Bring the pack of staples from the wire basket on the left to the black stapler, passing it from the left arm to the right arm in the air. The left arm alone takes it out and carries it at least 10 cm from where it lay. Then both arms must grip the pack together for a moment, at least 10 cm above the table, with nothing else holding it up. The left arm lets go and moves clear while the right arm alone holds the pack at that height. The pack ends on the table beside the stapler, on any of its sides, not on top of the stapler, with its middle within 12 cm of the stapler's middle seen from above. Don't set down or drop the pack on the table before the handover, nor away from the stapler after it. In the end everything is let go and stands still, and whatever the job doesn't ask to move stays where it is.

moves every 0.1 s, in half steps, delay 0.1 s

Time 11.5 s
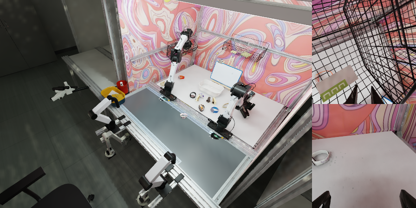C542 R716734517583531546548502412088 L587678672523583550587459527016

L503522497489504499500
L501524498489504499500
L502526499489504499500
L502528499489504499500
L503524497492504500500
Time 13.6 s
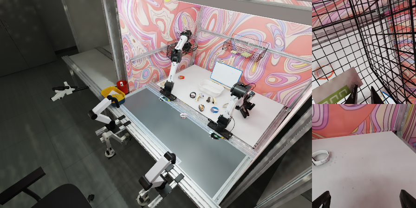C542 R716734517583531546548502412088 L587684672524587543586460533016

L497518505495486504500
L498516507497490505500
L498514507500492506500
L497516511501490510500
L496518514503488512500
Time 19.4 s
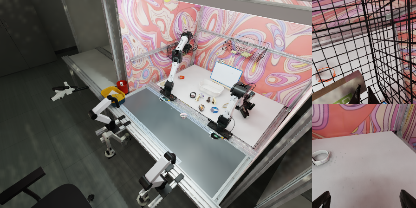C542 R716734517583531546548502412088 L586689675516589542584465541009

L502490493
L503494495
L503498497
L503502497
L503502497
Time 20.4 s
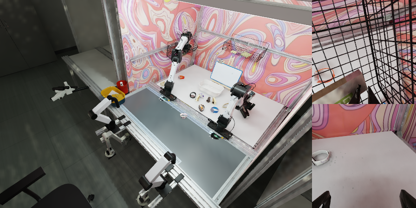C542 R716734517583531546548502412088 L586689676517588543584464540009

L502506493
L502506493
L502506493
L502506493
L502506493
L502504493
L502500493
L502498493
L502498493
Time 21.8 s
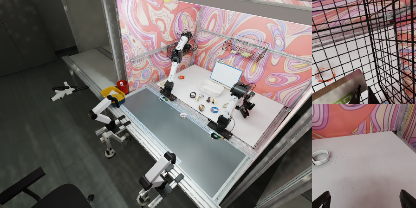C542 R716734517583531546548502412088 L585689675516589543584465541009

L488496516518480520500
L486496523519476522500
L488498522518476520500
L488498522518478518500
L488500524517482516500
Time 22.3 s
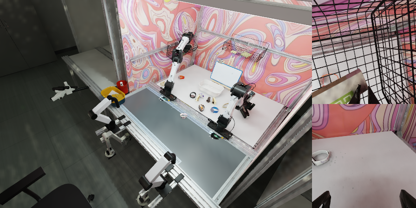C542 R716734517583531546548502412088 L583688677503587550584471546009

L489502528517484516500
L490500530518484513500
L493500527515488510500
L495500524512490507500
L497500520509492504500
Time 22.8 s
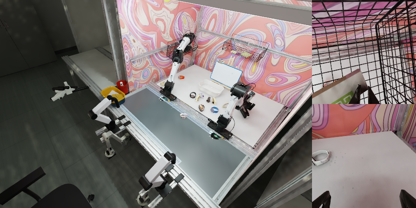C542 R716734517583531546548502412088 L582689678493584554583475550009

L497500520509492502500
L497500520509494502500
L497500520509494502500
L499498517509494502500
L498498515506496500500
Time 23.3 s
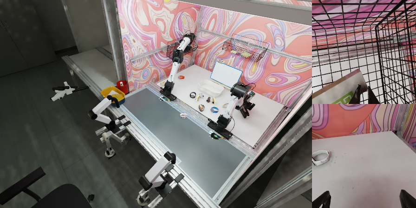C542 R716734517583531546548502412088 L581689679491583556583475550009

L498498513506496498500
L498498513506496498500
L500498513
L500498506
L499496504
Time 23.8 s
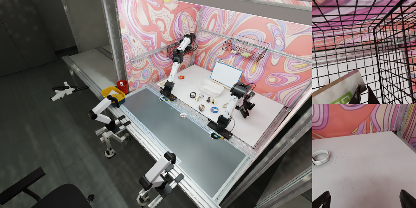C542 R716734517583531546548502412088 L582689680490582557583475550009

L497496505
L497496505
L499496502
L496496509504500501491
L496496514509500504491
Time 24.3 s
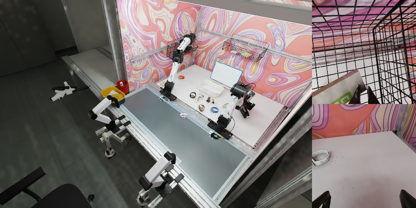C542 R716734517583531546548502412088 L582689680490582557582475550005

L496494516510502505500
L494490514510506507500
L493490510509506508500
L491488505506504507500
L492484494501502502500
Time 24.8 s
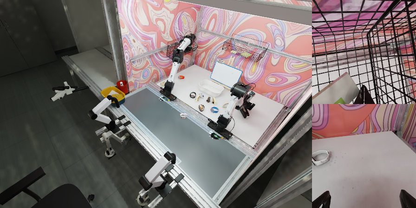C542 R716734517583531546548502412088 L583690683490579561583473548000

L494484487498500499500
L496486485494500495500
L497488484491498492500
L500490485493498490500
L500490485493498492500
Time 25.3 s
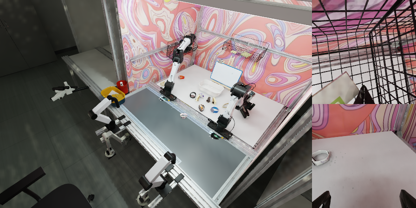C542 R716734517583531546548502412088 L582690682489580559583475549000

L500492487496498493500
L500494487494500493500
L501494489496500495500
L501494489
L501494489
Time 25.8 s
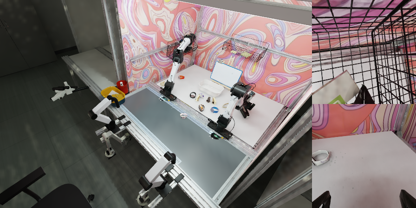C542 R716734517583531546548502412088 L582690682490581558582473551000

L501494489
L499494490
L501494489
L500494492
L500494492
L499494496
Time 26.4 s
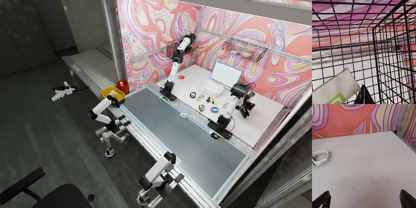C542 R716734517583531546548502412088 L582690681491582556581473551000

L499494498
L500494500
L500494500
L500494500
L501494502
L502494501
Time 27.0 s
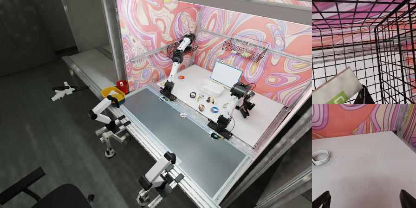C542 R716734517583531546548502412088 L582690680492583556581474552000

L501494502
L501494502
L499494502
L501494502
L501494502
L501494502
L501494502
L501494502
L501494502
L499494502
L499496502
L501496502
L499496496499504502500
L498498492495508506500
L491498496499506511500
L484506503503502516500
L478510511507496523500
L473506516512492526500
L473492520518492526500
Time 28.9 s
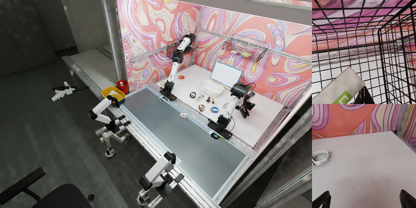C542 R716734517583531546548502412088 L580690680487582556583478551000

L471492521519490528500
L467492516515492531500
L465492514514492533500
L474492510510494526500
L483492507508496519500
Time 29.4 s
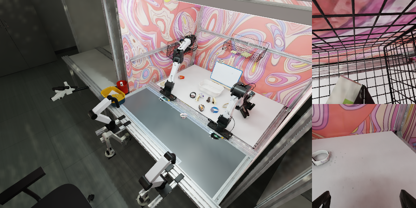C542 R716734517583531546548502412088 L575690683472574562583486554000

L491484505510502512500
L497474505513506509500
L499466496513504502500
L500454487512502499500
L501458481508498498500
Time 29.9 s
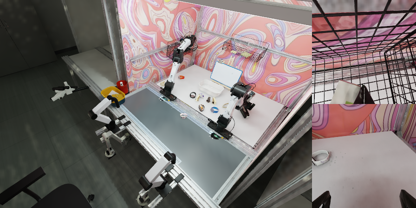C542 R716734517583531546548502412088 L574687684470570565584488553000

L498470480504494499500
L495480476499492498500
L493496477494490500500
L493506477492490502500
L497516484490492503500
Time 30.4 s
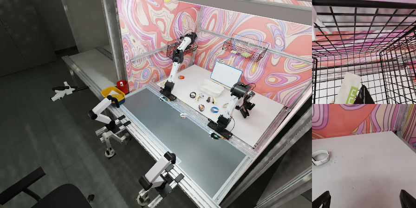C542 R716734517583531546548502412088 L575679680472569567582481554000

L499528490490494507500
L499530498492496507500
L500528500492498507500
L501524502494498508500
L501524504494500508500
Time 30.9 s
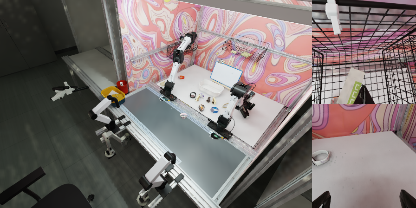C542 R716734517583531546548502412088 L574679678471570565581481556000

L501520504495500506500
L501512502
L500508500
L501506502
hold
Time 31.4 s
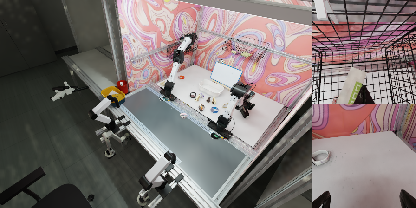C542 R716734517583531546548502412088 L574682678469571563581485557000

hold
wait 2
L499500502499500502540
L497502503499500502540
L497502503497502505540
L494500502497502505516
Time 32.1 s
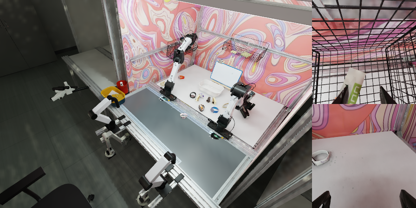C542 R716734517583531546548502412088 L575683679468571563581486557042

L492498502497504505509
L492498502497504505500
L490496501497504505500
L492498502495504506500
L490500503496504507500
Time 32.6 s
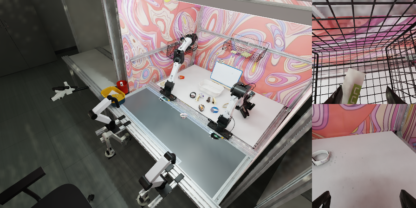C542 R716734517583531546548502412088 L575684679468571562583489555054

L488502503496504507500
L484504503494504508500
L482506503493504510500
L481510506491504511500
L481514506491502511500
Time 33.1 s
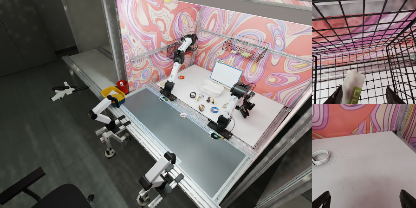C542 R716734517583531546548502412088 L575685680466572561584494553054

L482514503490502509500
L484504501493500506500
L483508499493498506500
L483512499493496506500
L482516497493496504500
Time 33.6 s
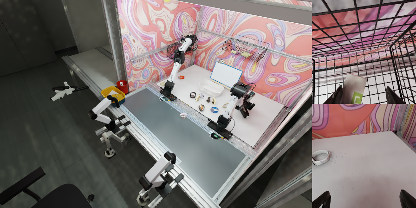C542 R716734517583531546548502412088 L574687681464572559585500553054

L482514497493496504500
L485514498493496504500
L486514496492498502500
L486514496492498502500
L486514496492498502500
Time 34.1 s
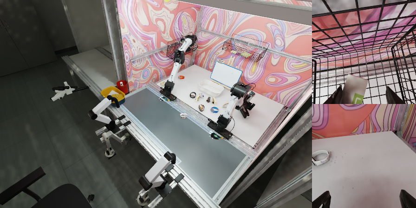C542 R716734517583531546548502412088 L573688681462571559585502553054

L488512495492498500500
L493506496
hold
hold
hold
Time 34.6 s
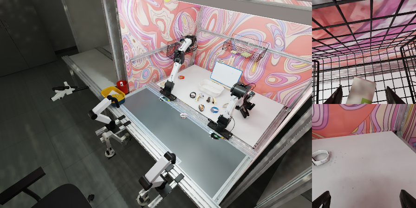C542 R716734517583531546548502412088 L571689681460573556584505554054

hold
hold
hold
hold
hold
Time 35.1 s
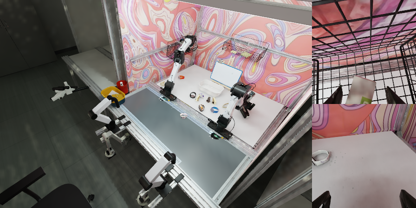C542 R716734517583531546548502412088 L571689680461574555584504554054

L501498502502500499495
L501498502502500499495
L501498502502500499490
L501498502502500499490
L501498502502500499490
L501498502502500499490
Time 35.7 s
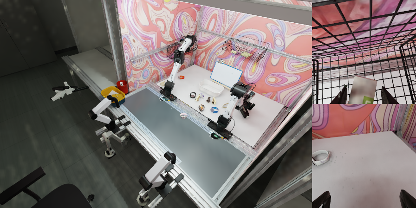C542 R716734517583531546548502412088 L571689681461573556584504554041

L500498500502500499490
L499498498500500500490
L496498495500500500490
L496498493498500501490
L498498494498500501490
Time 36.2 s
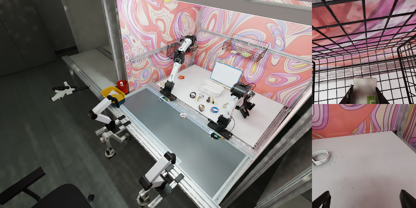C542 R716734517583531546548502412088 L572690681461573557584503554025

L498498494498500501490
L498498494498500501495
L499498498500500500495
L499498498500500500495
L499498498500500500505
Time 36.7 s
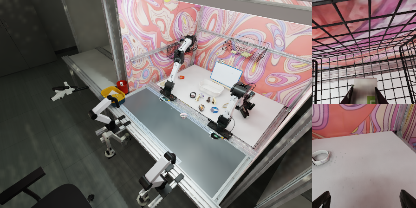C542 R716734517583531546548502412088 L571690681461573556584504554024

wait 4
L510488499504502493500
L519476501506506486500
R495470504 L526468497509508481500
R492442507500498500500 L530458495513510480500
R493434504 L526460497512508484500
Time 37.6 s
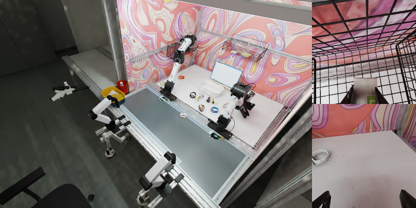C542 R715734517583532546548502412088 L573689680465575556585500553024

R484422517504484499500 L526454495514510483500
R470434525503470503500 L533452490514512483500
R471460521499470504500 L529458492513512488500
R463458530501462504500 L532450487513514488500
R458458535501456504500 L532450482511518488500
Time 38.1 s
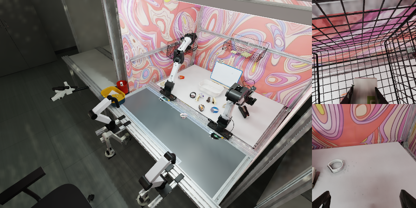C542 R712719519578528556556505418088 L575683678473575560587492549024

R450452542502452501500 L540442467511524488500
R445442547504450499500 L547428453513532486500
R448452544504456499500 L546426449513532486500
R449460540502460501500 L547432447513532486500
R450466535502462501500 L550446444511532488500
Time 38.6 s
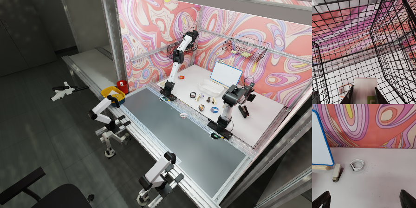C542 R704712525562527574575508434088 L581673669486574566592485536024

R448462536504460499500 L557458438510536491500
R460466528503470497500 L548466457508528491500
R459464531505470496500 L550468458509526487500
R457462531505468496500 L553474453510526485500
R449458538507464496500 L559480439508530483500
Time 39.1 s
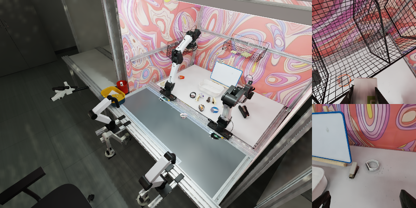C542 R696709530546527584586511450088 L588669656501574567597482519024

R457460531507470496500 L552474451510526483500
R453460532507468496500 L556474455510524478500
R451462533507466496500 L559486452508526477500
R445458539507462496500 L566496439504528478500
R455464532507470496500 L559488454504524478500
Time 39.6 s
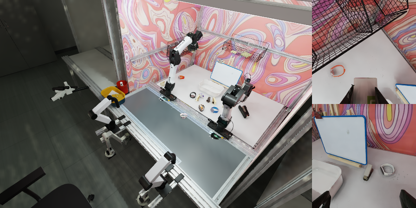C542 R690705535532524591592513464088 L595669644515575565597477504024

R453468532505468496500 L560486455505522476500
R451474533506466498500 L561494451503524474500
R445472539506462498500 L566502439500526473500
R455478530504470499500 L559492454501522475500
R453480530505470496500 L558492456500522473500
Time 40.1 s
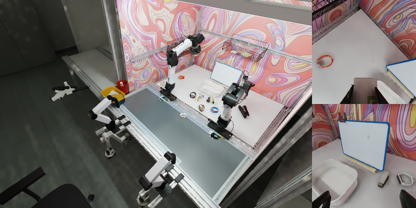C542 R681701541514520597598514483088 L604672630532575558594469488024

R451480533506468498500 L561498451500522471500
R445478539506462498500 L565508437498528471500
R443472542507460496500 L575506428497532468500
R441468542509458495500 L576504432496530466500
R439470541509460495500 L577504434494530466500
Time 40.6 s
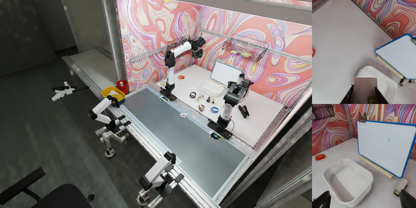C542 R674699546497519598599515500088 L610677619545575549589461477024

R439474541510458497500 L577504434494530466500
R437474541512458497500 L578506433492532467500
R441474540512460497500 L575504434492532467500
R440474538511460495500 L575504434492532467500
R440472538513458494500 L576504432492534465500
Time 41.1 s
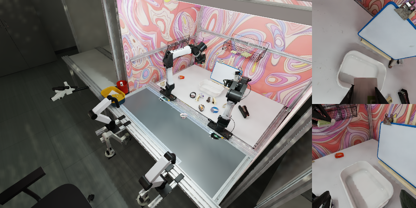C542 R664698554474516595596516523088 L620685605559574533580451465024

R444474537513460494500 L572502433492532465500
R443478540512460497500 L574500433490534465500
R444482537510460497500 L573496435490532465500
R449482534510464497500 L568492441492530467500
R459484524510470497500 L559490454494526471500
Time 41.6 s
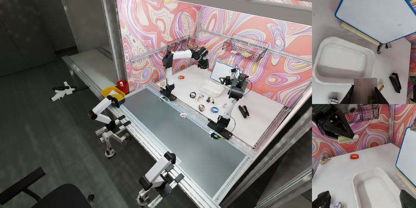C542 R654696562454512588588515545088 L628692593570570515568441457024

R462488521508478498500 L551488462495522474500
R467490522507482496500 L547488470497518476500
R469490524505486496500 L544494471498516480500
R473490522505488496500 L540498474497516482500
R478492519506490498500 L538496479497514484500
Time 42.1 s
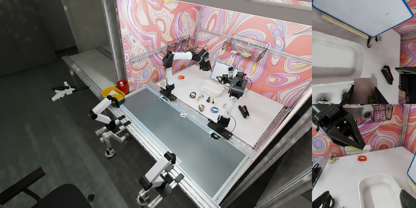C542 R649695566444510583583513554088 L633693587576565505559434453024

R480494518504492499500 L536496481498512486500
R482494518504492499500 L534498480500512485500
R483492520504492499500 L533498478500512485500
R484492517504494499500 L530498481500512485500
R487494512502494499500 L527494486500510487500
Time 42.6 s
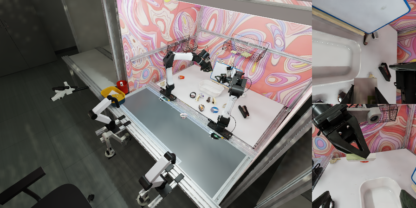C542 R646695569442509581581512557088 L635695585577563501556432452024

R492494509 L526492490500508487500
R496494507 L524492491501508489500
R496496507 L523492493503506489500
R495498506 L523492493503506489500
R495500504 L521490494503506489500
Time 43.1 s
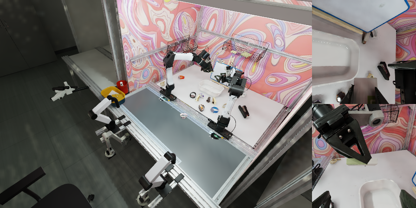C542 R645694570441508580581511558088 L637695584578562499554431452024

R494500502 L515492496502504491500
R496500501 L510494499502502493500
L504496501
hold
hold
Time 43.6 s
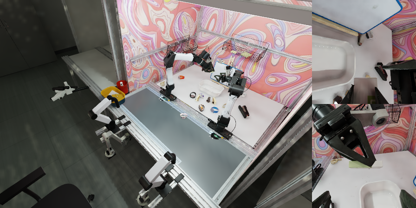C542 R645694570440508579580511559088 L639694583581559498550429450024

hold
hold
hold
R489500518502502499500
R477498536504502499500
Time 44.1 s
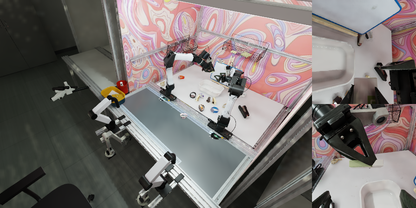C542 R644694570439508579579512560088 L639694583581559498550429450024

R470494548505504496500
R477488548507506496500
R492484536507510496500
R499484532508510498500
R500488527506510498500
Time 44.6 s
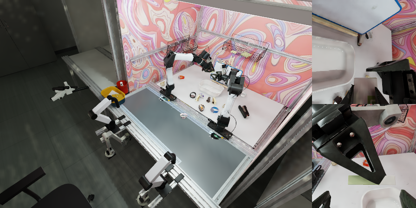C542 R638694577438508578578511561088 L639694583581559498550429450024

R498490528506508498500
R498490521504506499500
R500490521504506499500
R501490518504506499500
R499494519504506499500
